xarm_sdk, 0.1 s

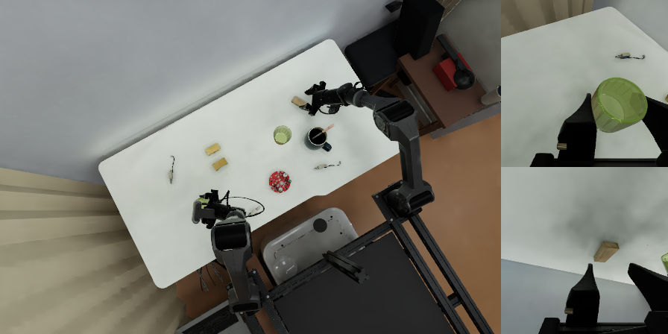R 508 -265 53, 44 37 -82, -64 77 0, 62. L 338 315 81, 50 47 -73, 79 -60 15, 64. Camera 225 162 1258, 13 -7 -99, -50 -87 0
right.set_servo_cartesian([508.1, -264.5, 52.6, 179.9, 35.2, -140.6])
right.set_gripper_position(530)
left.set_servo_cartesian([338.4, 315.0, 80.6, 168.4, -42.2, 60.4])
left.set_gripper_position(549)

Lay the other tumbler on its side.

right.set_servo_cartesian([508.1, -264.7, 52.6, 179.9, 35.2, -140.6])
right.set_gripper_position(529)
left.set_servo_cartesian([326.1, 316.1, 81.2, 166.1, -29.7, 62.3])
left.set_gripper_position(199)
